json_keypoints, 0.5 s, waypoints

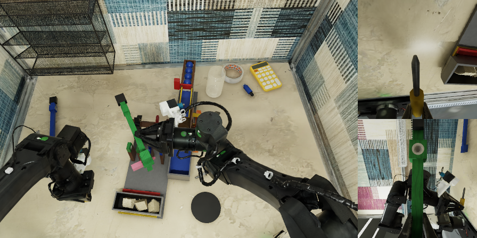R 296 45 256, 14 99 0, -4 0 -100, 14. L 179 222 101, -26 -12 -96, 3 -99 12, 14. Camera 19 -46 827, 49 -2 -87, -5 -100 -1
{"right": {"points": [278.6, -73.5, 256.4, 296.3, 45.2, 273.2, 294.9, 45.4, 239.5]}, "left": {"points": [210.4, 236.5, 216.4, 179.7, 205.4, 103.4, 178.8, 238.9, 99.4]}}

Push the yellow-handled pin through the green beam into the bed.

{"right": {"points": [216.9, -41.4, 229.5, 271.1, 64.9, 246.2, 269.1, 67.1, 226.4]}, "left": {"points": [270.6, 228.3, 222.8, 235.1, 228.9, 107.7, 246.8, 245.0, 105.9]}}
